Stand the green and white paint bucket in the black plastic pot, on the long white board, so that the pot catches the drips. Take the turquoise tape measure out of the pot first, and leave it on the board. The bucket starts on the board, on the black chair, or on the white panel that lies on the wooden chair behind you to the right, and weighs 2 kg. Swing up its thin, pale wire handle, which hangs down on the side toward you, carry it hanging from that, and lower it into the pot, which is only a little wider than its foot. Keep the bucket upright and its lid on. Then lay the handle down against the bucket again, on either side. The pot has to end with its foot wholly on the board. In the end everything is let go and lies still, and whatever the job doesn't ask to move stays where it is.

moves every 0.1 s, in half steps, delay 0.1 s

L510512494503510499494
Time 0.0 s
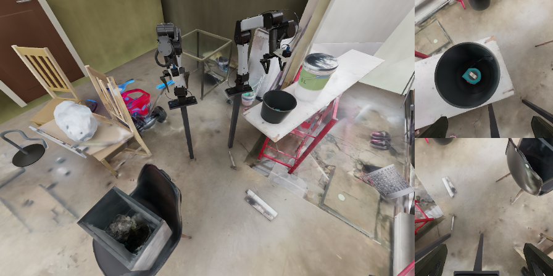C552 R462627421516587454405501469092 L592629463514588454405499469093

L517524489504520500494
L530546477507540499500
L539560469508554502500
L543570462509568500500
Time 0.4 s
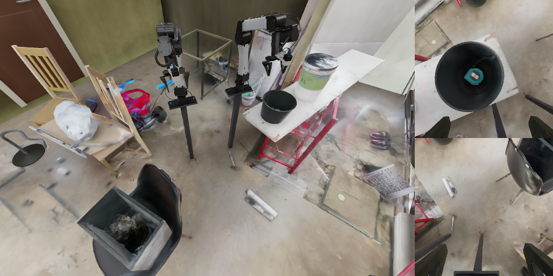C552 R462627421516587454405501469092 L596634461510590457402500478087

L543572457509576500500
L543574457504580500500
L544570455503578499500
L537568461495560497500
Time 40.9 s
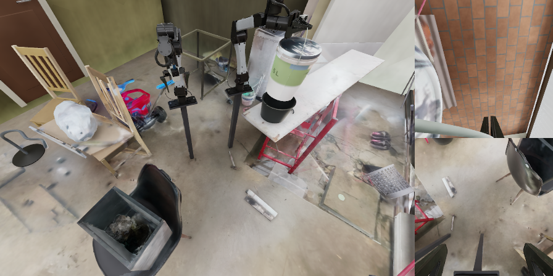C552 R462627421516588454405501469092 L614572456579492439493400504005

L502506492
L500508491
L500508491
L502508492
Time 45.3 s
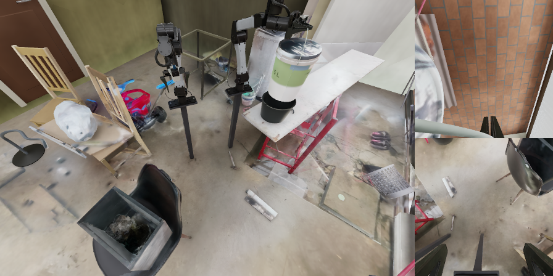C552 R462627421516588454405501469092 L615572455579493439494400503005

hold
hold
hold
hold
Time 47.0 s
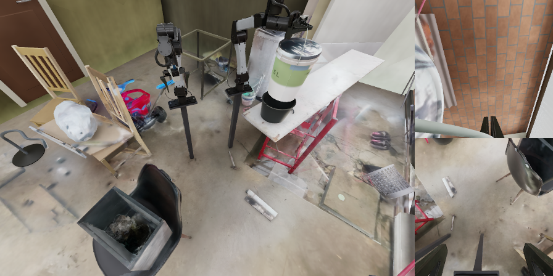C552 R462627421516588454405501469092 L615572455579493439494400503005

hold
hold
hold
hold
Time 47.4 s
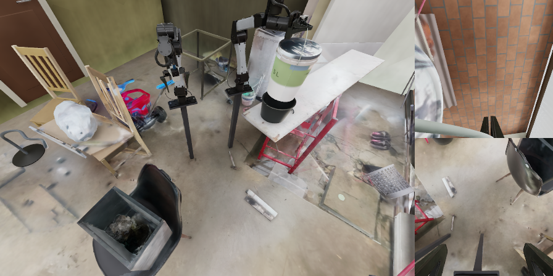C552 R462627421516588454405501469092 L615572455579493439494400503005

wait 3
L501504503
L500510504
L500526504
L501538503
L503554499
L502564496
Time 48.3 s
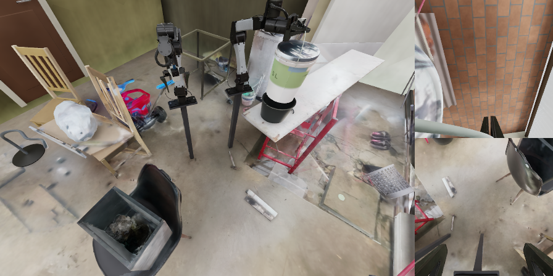C552 R462627421516588454405501469092 L614576456578492438493400504005

L503576495
L505580496
L504582497
L501580498
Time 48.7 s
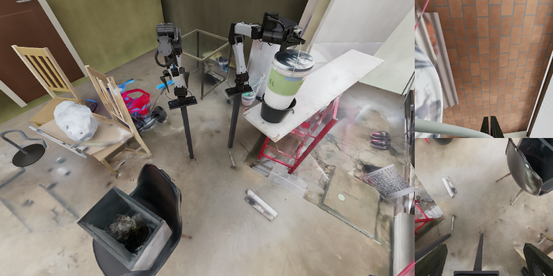C552 R462627421516588454405501469092 L614589455578492438494400504005

L500572500
L502566501
L503552504
L501546503
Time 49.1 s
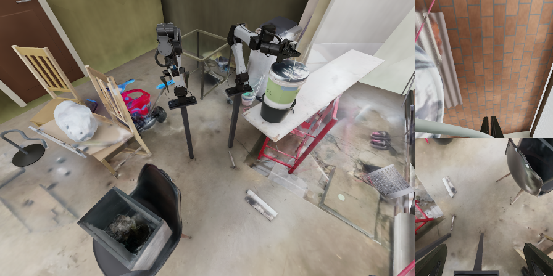C552 R462627421516588454405501469092 L614603455578493438494400503005

L496542503
L494542503
L490556502
L485572494508498502496
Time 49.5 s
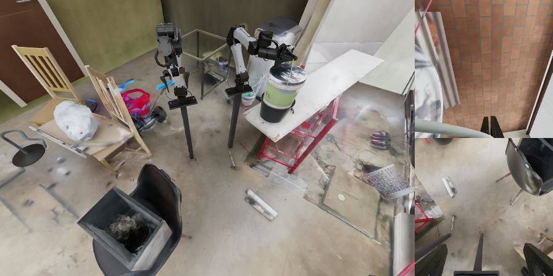C552 R462627421516588454405501469092 L613607457578488438491401507005

L491570486511498506496
L500568479515500510496
L504566475516502513496
L504566475516502513496
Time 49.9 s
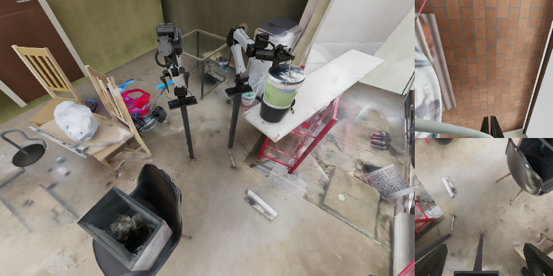C552 R462627421516588454405501469092 L611608459578484440487401510005

L504566475516502513496
L504566475516502513496
L504564475514502512496
L506562476514502512496
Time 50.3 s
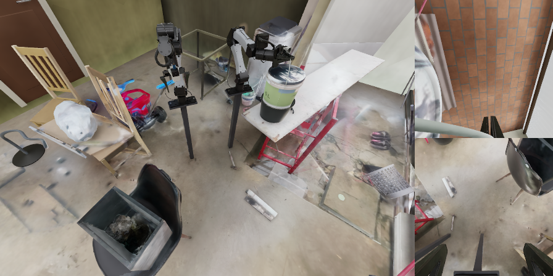C552 R462627421516588454405501469092 L610608459578484440487401510005

L505560478514502512496
L505558478514502512496
L505556478512502511496
L506554480513502509496
L505550482511502508496
L502544488510502507496
L502542488510502507496
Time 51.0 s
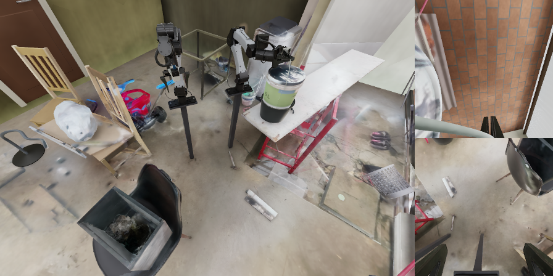C552 R462627421516588454405501469092 L610608459578484440488401510005

L502542488510502507496
L502542488510502507496
L501520494510502507507
L497500501510502507500
L485502503513502514500
L474510502518502514500
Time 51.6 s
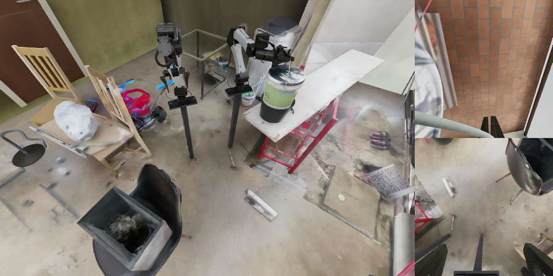C552 R462627421516588454405501469092 L610609459579489439492401508005

L465514506516500513500
L465518511515498510500
L467522515512496504514
L473526517509494500505
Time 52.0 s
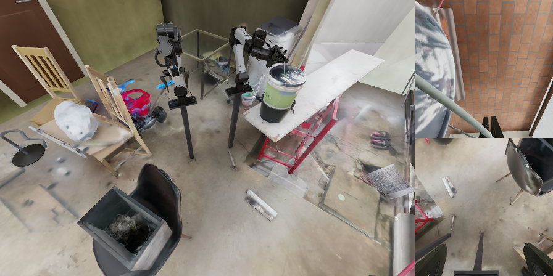C552 R462627421516588454405501469092 L603612458577499436502400503007

L480530521512490495500
L486532527514488491495
L499520524515488490500
L509512521515486488500
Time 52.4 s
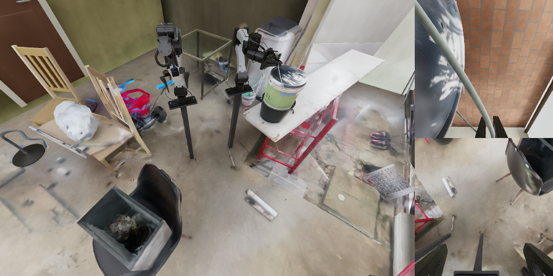C552 R462627421516588454405501469092 L596616459575500433506400506010

L515508519517486489500
L514510516518488487500
L515510515518490487500
L513510514520490488500
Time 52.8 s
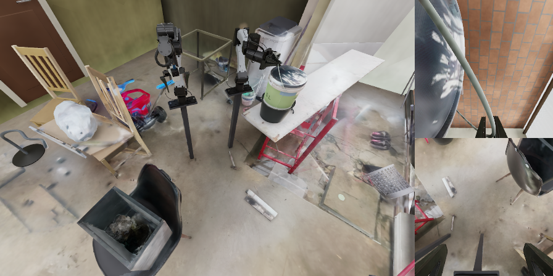C552 R462627421516588454405501469092 L596616459576499435506400507010

L512508511520490488500
L511508508517492489500
L508506506514494491500
L504506502512498495500
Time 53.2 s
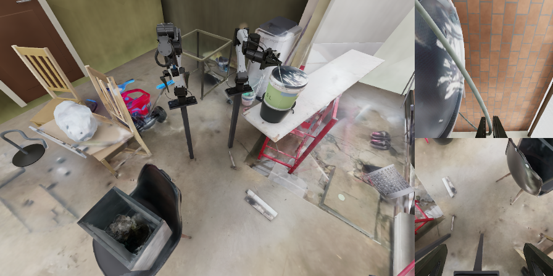C552 R462627421516588454405501469092 L597616461577500437502400504010

L504506502509498496500
hold
hold
hold
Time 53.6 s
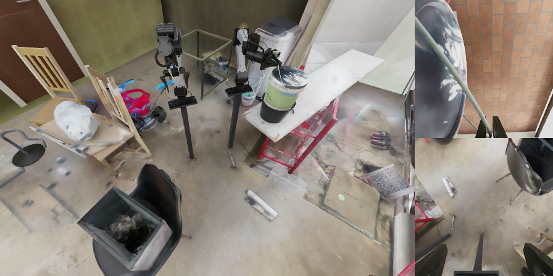C552 R462627421516588454405501469092 L597617461578501437500400499010

hold
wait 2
L486508501
L472516506
L462524512
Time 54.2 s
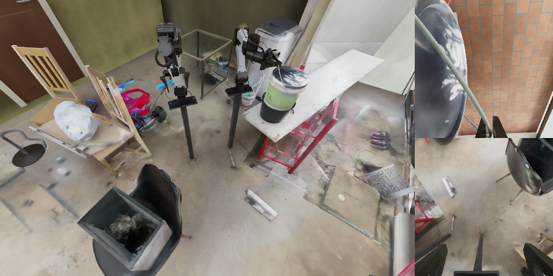C552 R462627421516588454405501469092 L597618461578501438500400498010

L459524517
L465528520
L469532520497494501500
L479542518497494501500
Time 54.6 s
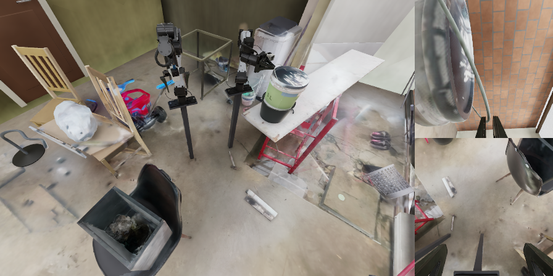C552 R462627421516588454405501469092 L589623462577501436499400498010

L485546515
L492550511
L492550507
L493554505
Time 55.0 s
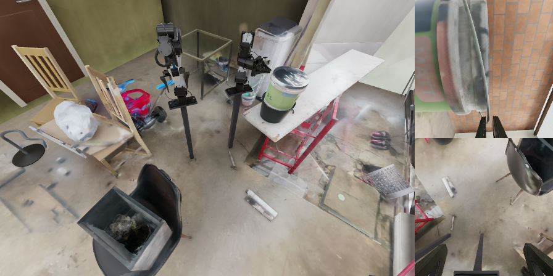C552 R462627421516588454405501469092 L587630465578499438500400501010

L492552503
L495552502
L496552500
L494556499
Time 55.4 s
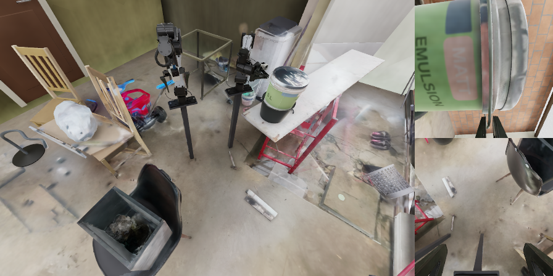C552 R462627421516588454405501469092 L587639465579499438500400502010

L495558497
L493556496
L493552496
L493534496
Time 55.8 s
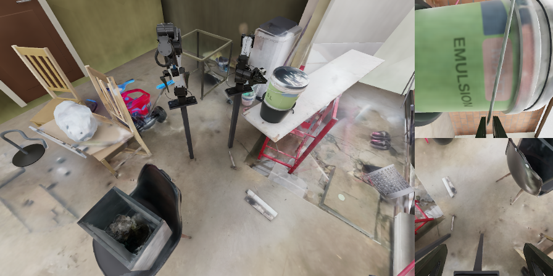C552 R462627421516588454405501469092 L587647466579499439500400502010

L493518496
L493506496
L493502496
L493504496
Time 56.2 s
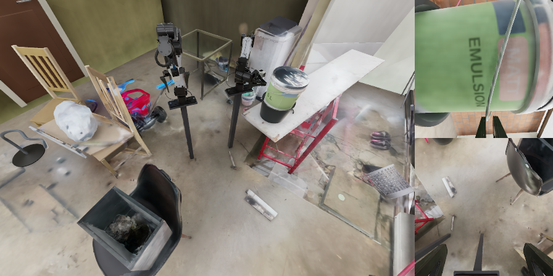C552 R462627421516588454405501469092 L587650466579499439500400501010

L493504496
L495504497
L498502499
hold
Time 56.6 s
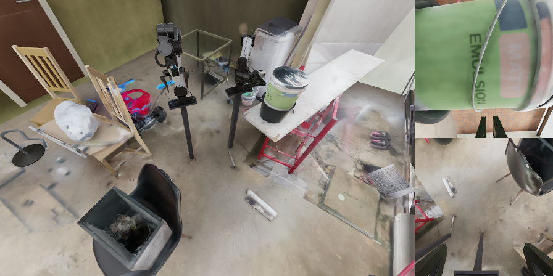C552 R462627421516588454405501469092 L586650465578499438500400501010

hold
L478492507500502500500
L458484512500504500500
L453454516499508502540
L462422521496506503540
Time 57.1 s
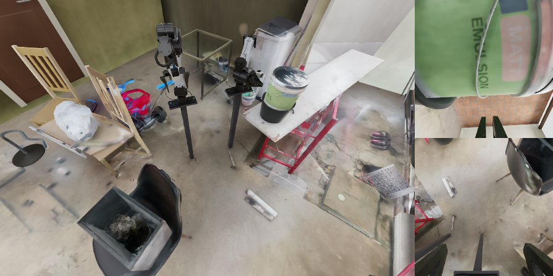C552 R462627421516588454405501469092 L580652465575501434498400496019

L469374520487512507540
L469352520484518509521
L468352517486522509510
L467354515488524510500
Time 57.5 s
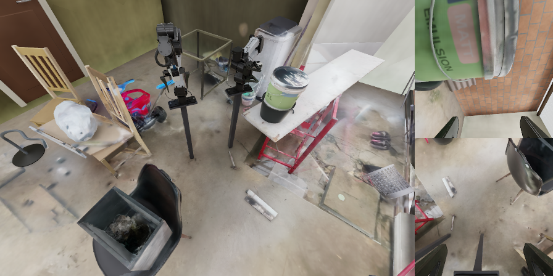C552 R462627421516588454405501469092 L573635467567501426497400496069

L477382513492518507500
L485406512491514509500
L492446507493506505500
L498468504495502504500
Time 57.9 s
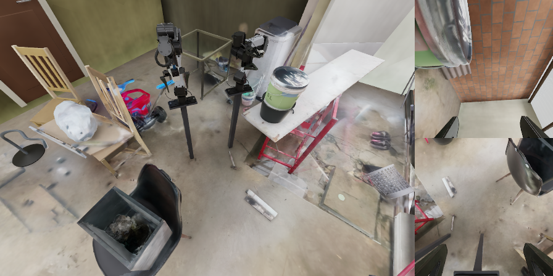C552 R462627421516588454405501469092 L569619469558500419499400499069

L501480503
L504482502
L504480502
L503480504
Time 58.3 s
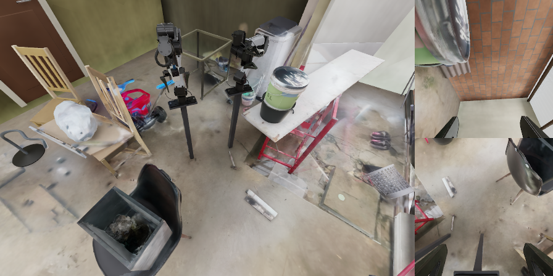C552 R462627421516588454405501469092 L568618469558500418499400499069

L504484502
L504492502
hold
hold
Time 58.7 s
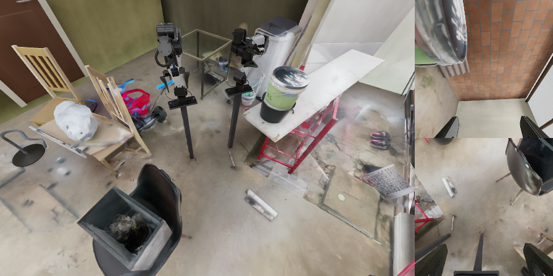C552 R462627421516588454405501469092 L569616470558500419500400500069

hold
hold
hold
hold
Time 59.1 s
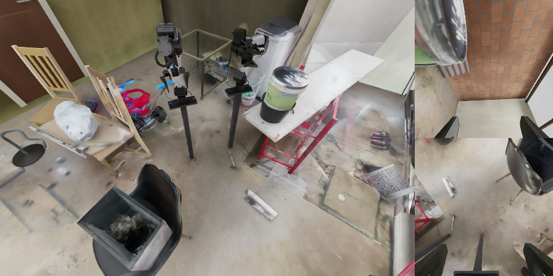C552 R462627421516588454405501469092 L569616470558500419500400500069

hold
hold
hold
hold
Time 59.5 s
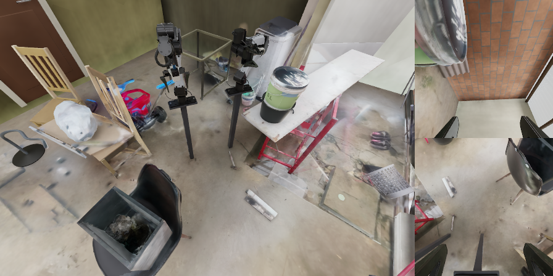C552 R462627421516588454405501469092 L569616470558500419500400500069

hold
hold
hold
hold
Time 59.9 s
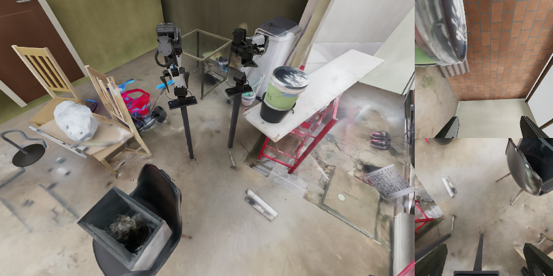C552 R462627421516588454405501469092 L569616470558500419500400500069

done
